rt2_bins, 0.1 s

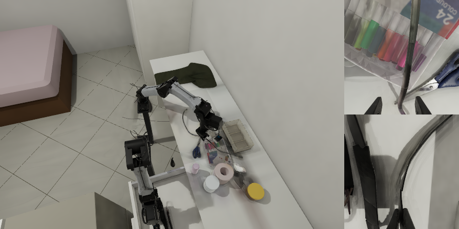R 43 -539 -70, 4 -20 -98, -98 -18 0, 7. L 393 -171 55, 14 -21 -97, -81 -58 0, 41. Camera 133 -652 1061, 6 56 -83, 99 -10 0

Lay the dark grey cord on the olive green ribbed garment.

0 128 128 128 128 128 128 255 128 128 128 127 128 128 158
